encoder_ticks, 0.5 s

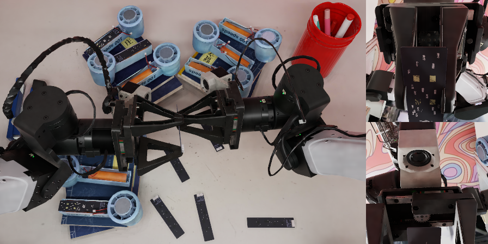R joints 26 96 36 62 -70 109, 252 -13 200, -9 100 1, -31 -2 -95, 19. L joints -32 83 30 51 58 -105, 218 2 212, 0 -100 -2, 29 -2 96, 74. Camera -2 -3 711, 44 -2 -90, -2 -100 1
2338,3141,2454,2750,1247,3287,19,1684,2995,2385,2629,2710,857,74

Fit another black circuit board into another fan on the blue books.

2338,3136,2458,2753,1241,3280,0,1684,3002,2387,2649,2705,853,74
